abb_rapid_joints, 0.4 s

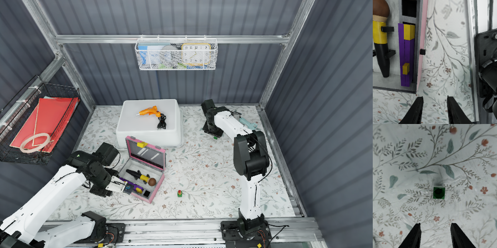R joints 17 118 96 -53 15 43, 446 -216 94, 32 -17 -93, -48 -88 -1, 37. L joints -22 61 53 -81 -1 84, 136 249 130, 2 -2 -100, -96 28 -2, 30. Camera -133 -60 867, 64 0 -77, -2 -100 -1
T_ROB_R: MoveAbsJ [16.6,117.5,96.0,-53.4,15.3,42.7], vmax, fine, tool0;
T_ROB_R: g_MoveTo 36.5;
T_ROB_L: MoveAbsJ [-21.7,61.5,52.7,-80.8,-0.6,84.5], vmax, fine, tool0;
T_ROB_L: g_MoveTo 30.1;

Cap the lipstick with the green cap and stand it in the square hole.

T_ROB_R: MoveAbsJ [14.7,119.8,96.8,-50.9,16.4,41.2], vmax, fine, tool0;
T_ROB_R: g_MoveTo 36.9;
T_ROB_L: g_MoveTo 30.3;
